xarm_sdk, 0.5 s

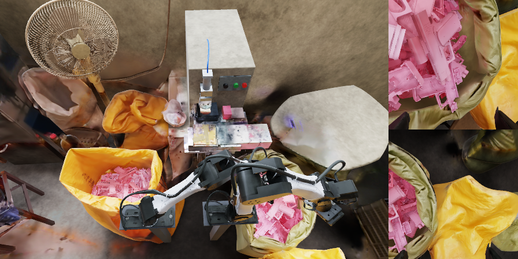R -27 -512 45, -19 -48 -86, -84 -38 40, 69. L 92 -370 -147, -47 -51 -72, -70 -27 66, 80. Camera -176 1 888, 55 -3 -84, -5 -100 1
right.set_servo_cartesian([-26.9, -511.6, 44.8, 155.0, -19.2, -56.9])
right.set_gripper_position(639)
left.set_servo_cartesian([92.1, -370.3, -147.0, 137.5, -13.3, -56.7])
left.set_gripper_position(740)

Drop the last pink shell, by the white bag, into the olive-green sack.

right.set_servo_cartesian([-26.8, -511.5, 44.6, 155.0, -19.2, -56.9])
right.set_gripper_position(643)
left.set_servo_cartesian([86.7, -375.6, -83.5, 137.4, -14.9, -56.8])
left.set_gripper_position(741)
